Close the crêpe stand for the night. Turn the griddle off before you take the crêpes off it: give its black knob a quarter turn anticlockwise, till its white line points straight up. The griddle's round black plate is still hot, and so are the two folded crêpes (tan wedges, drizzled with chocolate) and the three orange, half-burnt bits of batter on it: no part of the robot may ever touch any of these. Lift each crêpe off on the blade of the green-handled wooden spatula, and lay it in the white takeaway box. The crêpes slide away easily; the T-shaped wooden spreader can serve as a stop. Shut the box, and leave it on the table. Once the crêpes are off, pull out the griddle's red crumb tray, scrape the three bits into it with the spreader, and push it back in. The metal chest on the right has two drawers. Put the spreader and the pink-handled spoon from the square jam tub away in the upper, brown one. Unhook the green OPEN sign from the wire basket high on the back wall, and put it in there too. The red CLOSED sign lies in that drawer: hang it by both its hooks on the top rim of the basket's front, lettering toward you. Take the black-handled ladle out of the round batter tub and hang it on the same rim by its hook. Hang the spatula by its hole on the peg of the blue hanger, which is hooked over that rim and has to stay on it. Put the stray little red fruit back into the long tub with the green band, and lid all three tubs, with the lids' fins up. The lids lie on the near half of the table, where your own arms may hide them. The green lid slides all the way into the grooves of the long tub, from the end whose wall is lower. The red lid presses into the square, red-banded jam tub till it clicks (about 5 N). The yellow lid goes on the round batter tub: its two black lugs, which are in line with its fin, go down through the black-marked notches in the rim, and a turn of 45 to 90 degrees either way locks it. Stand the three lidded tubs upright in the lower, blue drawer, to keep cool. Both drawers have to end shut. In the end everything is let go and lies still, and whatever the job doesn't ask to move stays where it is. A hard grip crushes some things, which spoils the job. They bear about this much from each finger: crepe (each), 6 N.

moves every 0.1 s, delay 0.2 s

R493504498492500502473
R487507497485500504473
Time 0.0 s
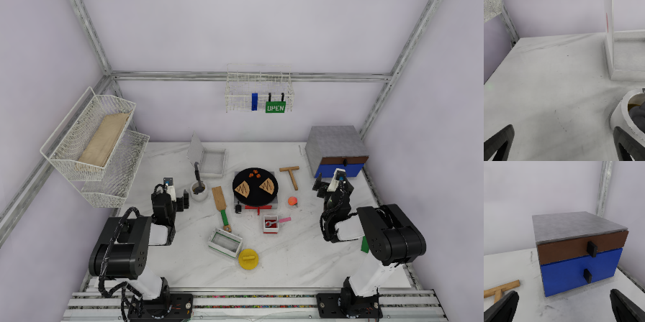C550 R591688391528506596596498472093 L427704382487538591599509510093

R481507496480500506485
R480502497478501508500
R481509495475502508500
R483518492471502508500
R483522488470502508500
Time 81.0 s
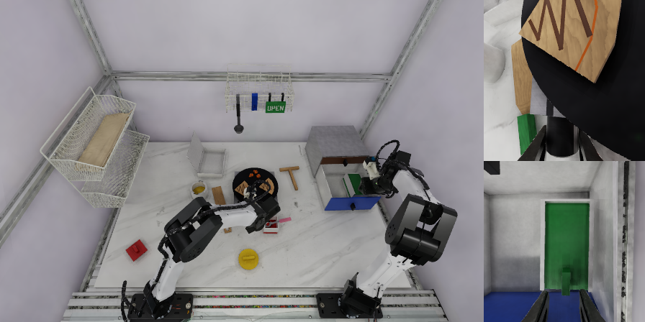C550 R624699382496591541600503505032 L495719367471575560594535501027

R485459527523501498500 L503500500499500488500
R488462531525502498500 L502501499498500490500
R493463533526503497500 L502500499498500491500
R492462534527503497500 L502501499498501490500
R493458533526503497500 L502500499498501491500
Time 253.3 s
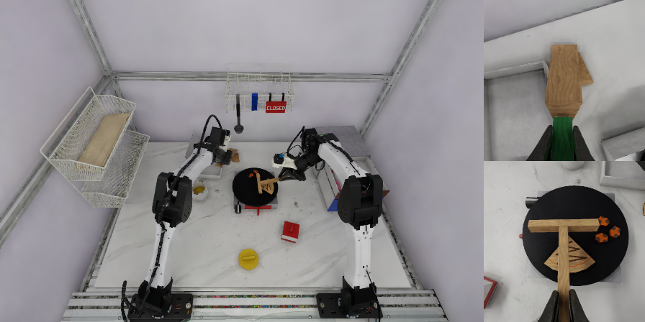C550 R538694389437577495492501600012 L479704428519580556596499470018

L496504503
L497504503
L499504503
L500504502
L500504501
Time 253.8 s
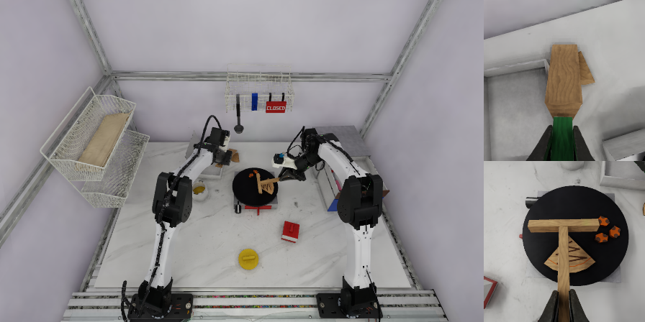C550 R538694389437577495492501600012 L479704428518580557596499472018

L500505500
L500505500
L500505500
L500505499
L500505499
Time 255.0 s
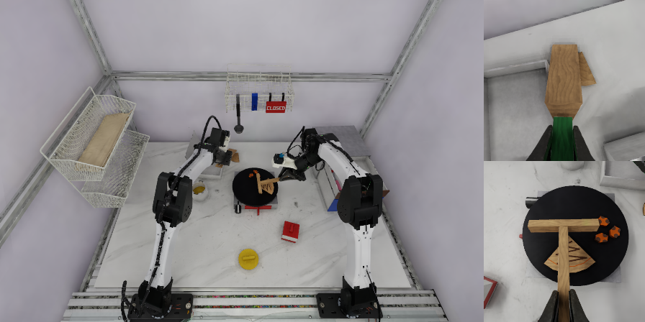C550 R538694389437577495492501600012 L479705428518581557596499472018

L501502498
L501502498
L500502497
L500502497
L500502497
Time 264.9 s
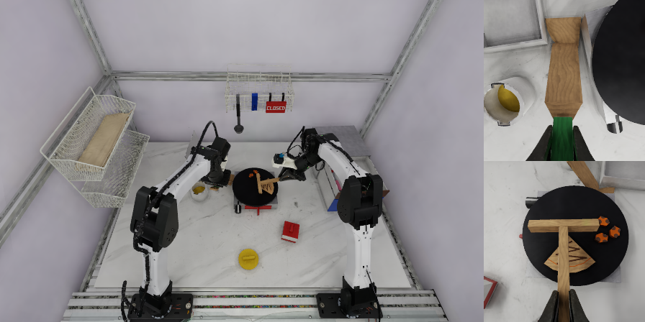C550 R538694389437577495492501600012 L476696384507596526597499477018

L502504505
L502504505
L502504504
L501504503
L501504502
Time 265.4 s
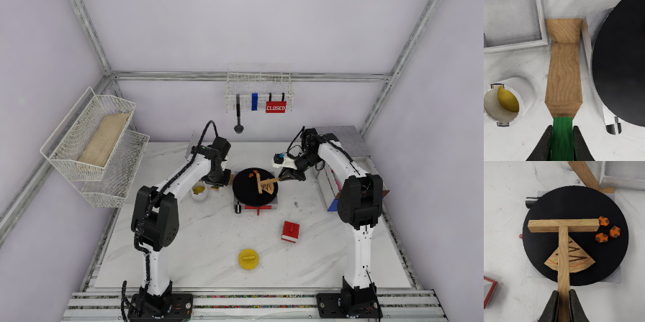C550 R538694389437577495492501600012 L477696385507596526598499478018

L500504501
L500503501
L499503500
L499503499
L499503498
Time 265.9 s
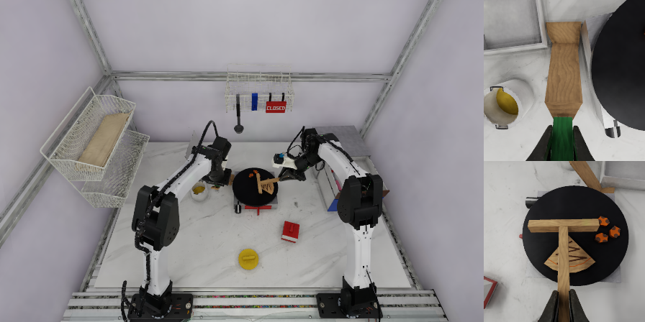C550 R538694389437577495492501600012 L477696386507596527598499479018

L499502498
L499502498
L499502498
L499502498
L499502498
L499500499
L500497500499499501490
L500495501
L500493503498498500490
L500491504
L500490505498497500490
L500490507499497500490
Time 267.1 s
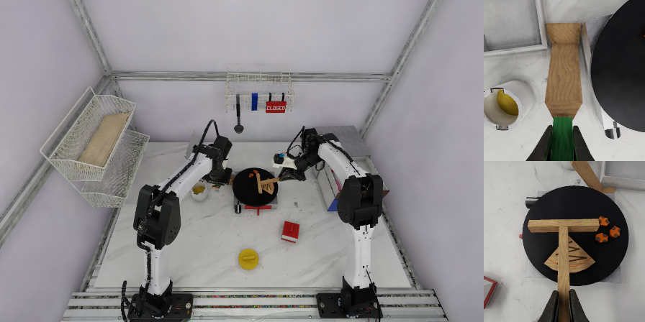C550 R538694389437577495492501600012 L478696387506596526598499479018

L500490509499497500490
L500491510499496499490
L500491511499496499490
L500491511499496499490
L500491510499496499490
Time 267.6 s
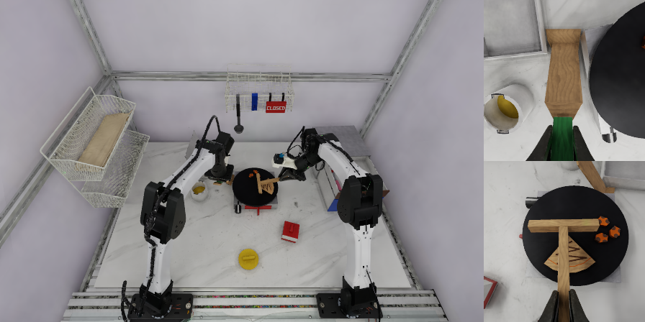C550 R538694389437577495492501600012 L479695390506597524598499481018

L500492509499496500490
L499492509499496500490
L498492509500496500490
L497492509500496500490
L497492508500496500490
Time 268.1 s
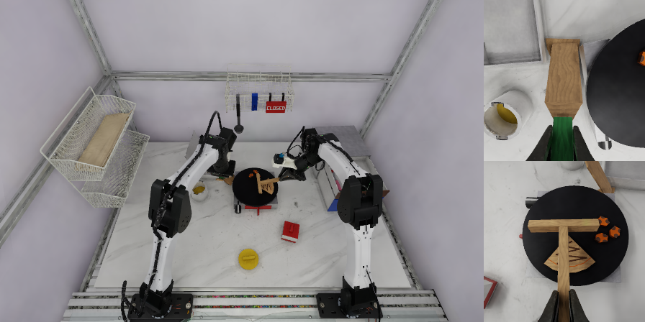C550 R538694389437577495492501600012 L480695394505597523599499483018

L496490507499496500490
L496488506500496499490
L496486506500496499490
L495488507501496499490
L496490508501496499490
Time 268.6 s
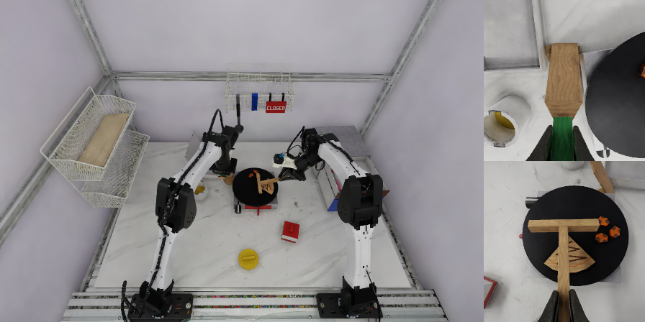C550 R538694389437577495492501600012 L481696397504598521599500485018

L495492507501497499490
L495495506501497499490
L495497504501497499490
L495500504501497499490
L495502504501497499490
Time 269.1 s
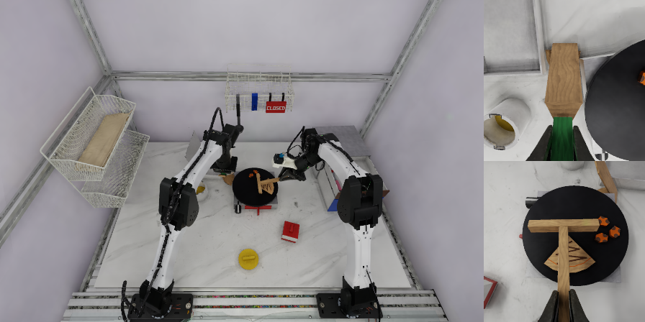C550 R538694389437577495492501600012 L482696399504598521599500486018

L495505504
L494505502
L494506500
L493505499
L493505498
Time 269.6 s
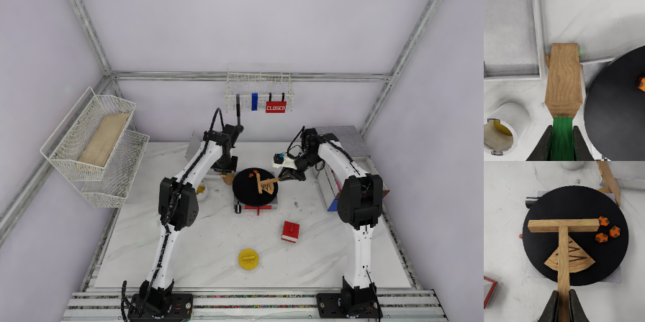C550 R538694389437577495492501600012 L482697401504597524599499486018

L493504497497498500490
L493504496497498500490
L493504495497498500490
L493504493497497500490
L494504490497496500490
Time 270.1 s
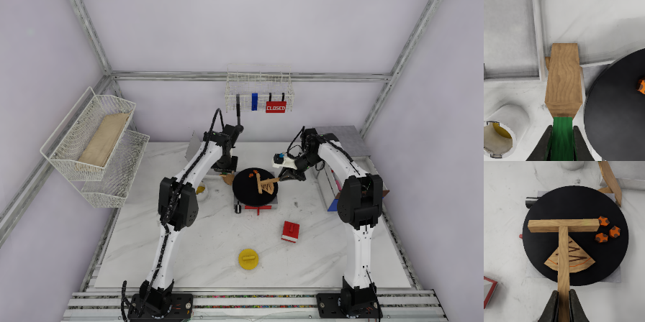C550 R538694389437577495492501600012 L482697401504597525599499486018

L495504487496495500490
L495504485496494501490
L496503483495494501490
L496503480495494501490
L495503477494495502490
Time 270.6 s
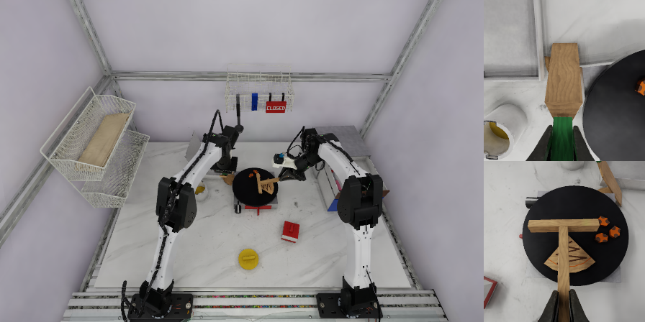C550 R538694389437577495492501600012 L483698401505596527599498490018

L494502474493495502490
L494501471492495502490
L492501468491495502490
L491501465490496503490
L491500463490497503490
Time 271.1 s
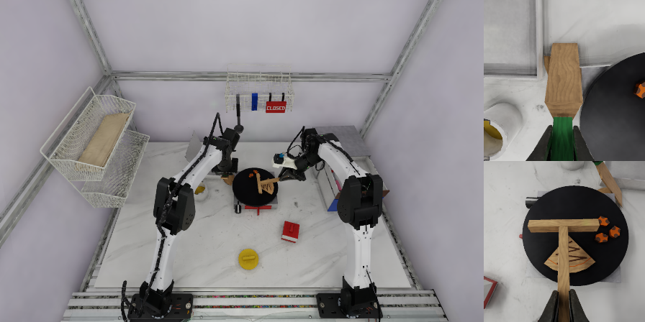C550 R538694389437577495492501600012 L483698400505595530600497494018

L491499462489498503490
L492499461489499502490
L492499461490499502490
L492498460490500502490
L493498461490500502490
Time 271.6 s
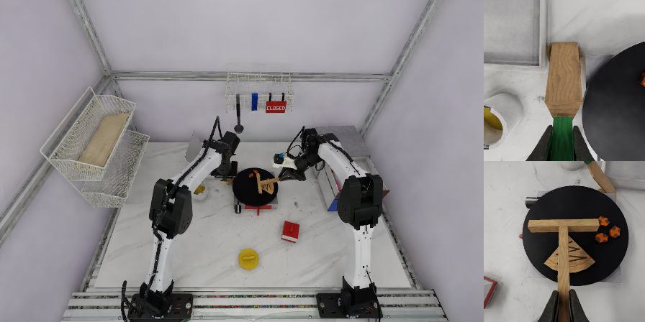C550 R538694389437577495492501600012 L482699394503596529600498496018

L494497462490500501490
L495496463491500501490
L495496462490501501490
L495496462491501501490
L496496463491501501490
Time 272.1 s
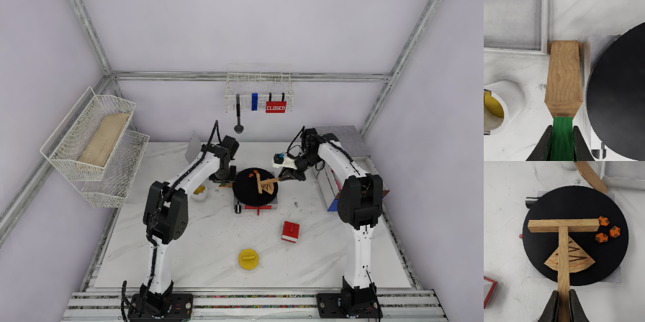C550 R538694389437577495492501600012 L481699389502596527600499496018

L496496463491502501490
L496496467491501501490
L497496472491501501490
L497496475491501501490
L497493477492501501490
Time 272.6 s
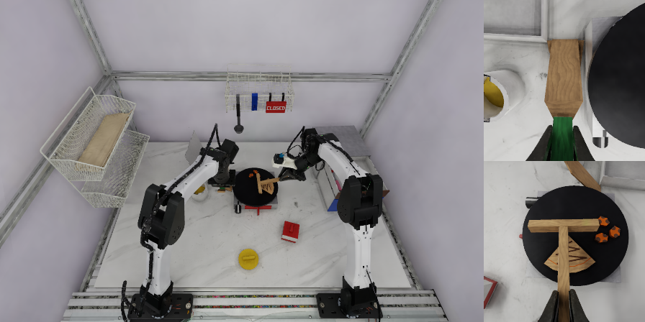C550 R538694389437577495492501600012 L480698385502596527600499495018

L497491479492501501490
L498489481492501501490
L498487483492501501490
L498488486493501500490
L500490489495501500490
L500492491496501499490
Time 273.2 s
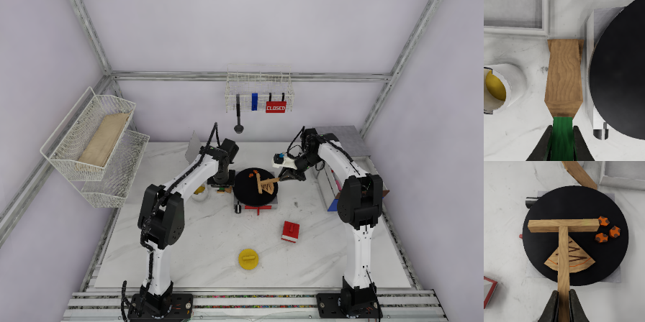C550 R538694389437577495492501600012 L480697382501597522600500495018

L500492492497501499490
L500492492497501499490
L501492493
L501493494
L501494498
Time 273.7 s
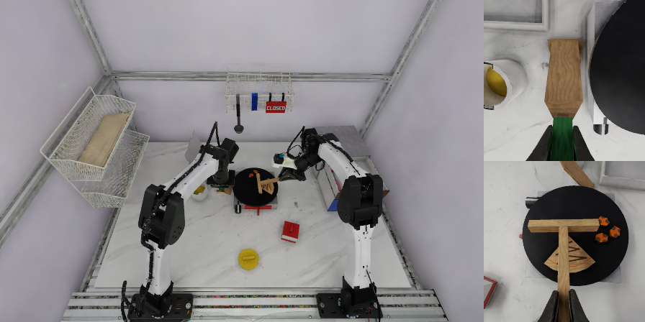C550 R538694389437577495492501600012 L480697381501598520600500495018

L501495501
L501495504
L502495505503500500490
L502496505503500500490
L501497505503500500490
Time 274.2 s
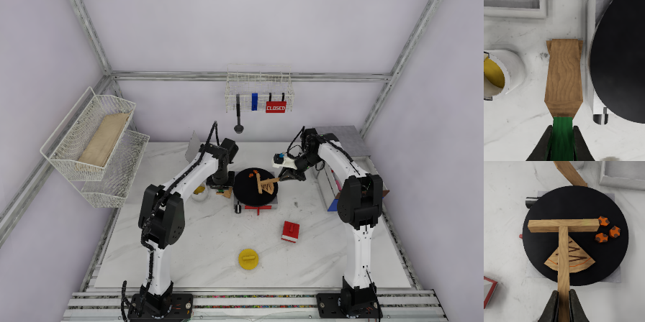C550 R538694389437577495492501600012 L479696379502599516600499494018

L501497505
L501498505
L501498505
L501498504
L501498503
L500499502
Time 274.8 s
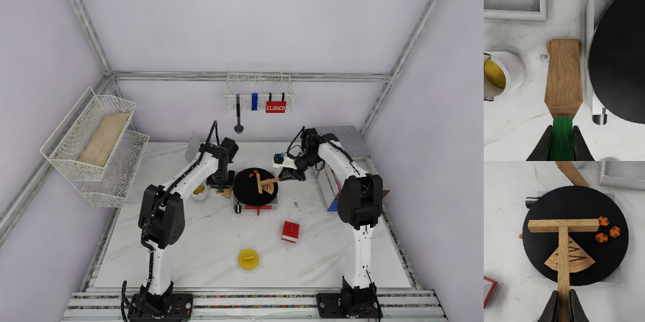C550 R538694389437577495492501600012 L480696379502598517600499494018

hold
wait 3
L500502499
L500504500
L500506500
L500508499
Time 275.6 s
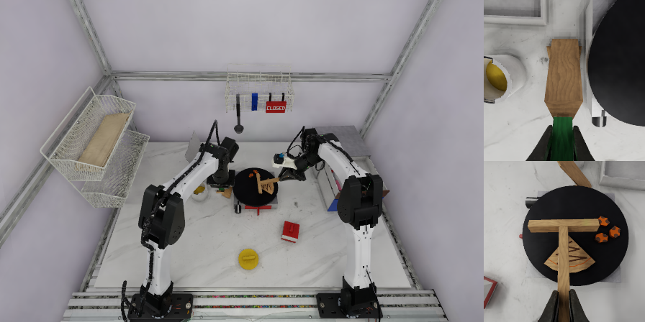C550 R538694389437577495492501600012 L480695380502598519600499494018

L500511498
L499513497
L499512496
L499510496
L499509496
